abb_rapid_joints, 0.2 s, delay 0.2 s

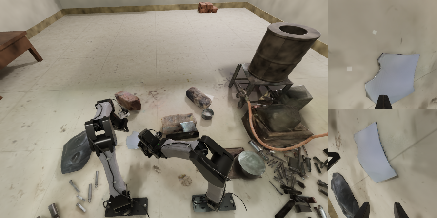R joints 52 102 59 -4 2 92, 285 147 76, 44 50 -75, -51 -55 -66, 31. L joints 15 132 111 -79 23 29, 410 257 60, -6 -41 -91, -20 -89 41, 0. Camera -87 16 826, 66 -1 -75, -4 -100 -2
T_ROB_R: MoveAbsJ [51.7,102.1,58.7,-4.0,2.2,92.4], vmax, fine, tool0;
T_ROB_R: g_MoveTo 30.8;
T_ROB_L: MoveAbsJ [15.3,132.2,111.4,-78.7,23.1,29.4], vmax, fine, tool0;
T_ROB_L: g_MoveTo 0.0;

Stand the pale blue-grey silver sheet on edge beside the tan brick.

T_ROB_R: MoveAbsJ [52.2,105.9,56.3,3.2,4.3,93.1], vmax, fine, tool0;
T_ROB_R: g_MoveTo 30.2;
T_ROB_L: MoveAbsJ [16.8,135.0,111.4,-79.9,27.2,33.2], vmax, fine, tool0;
